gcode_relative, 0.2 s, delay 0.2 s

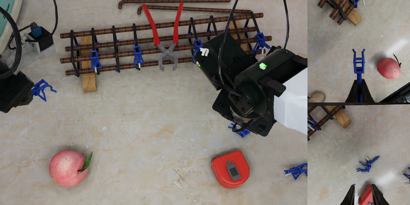R 296 -178 118, 35 -23 -91, -54 -84 1, 29. L 310 238 158, 17 -17 -97, -66 -75 2, 7. Camera 4 -2 710, 47 0 -88, -1 -100 -1

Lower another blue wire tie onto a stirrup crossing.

T1 G91 G1 X-22.4 Y-13.3 Z-6.8 A-0.1 B-0.3 C-7.9 S29.5
T2 G91 G1 X16.6 Y-12.6 Z3.9 A0.2 B0.3 C8.0 S0.0
